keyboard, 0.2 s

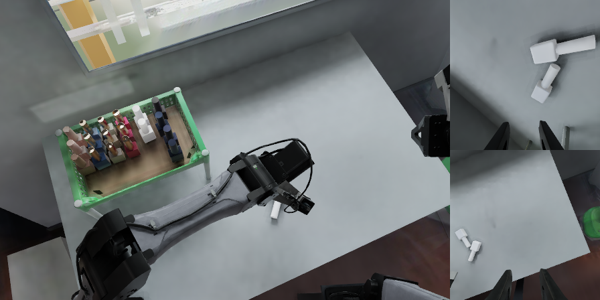R 366 558 270, -4 88 48, 100 2 4, 32. L 98 758 257, 18 90 40, -53 43 -73, 33. Camera 878, 0 92 39, 100 0 0

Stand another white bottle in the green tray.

L> d7 f7 w1 k2 e3 j3 x1
